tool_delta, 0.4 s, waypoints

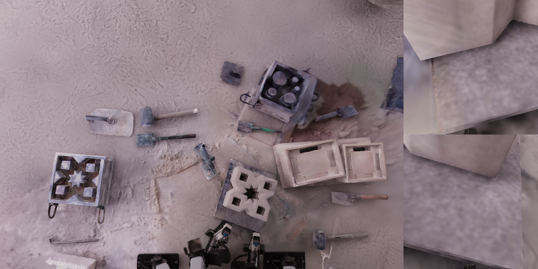R 355 1366 -345, 21 57 80, 97 -19 -12, 0. L 191 1350 -288, 45 53 72, 83 5 -56, 0. Camera 1377, 6 99 12, 100 -6 0

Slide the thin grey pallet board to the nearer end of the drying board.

R504492500515506499500 L508532508498501498500
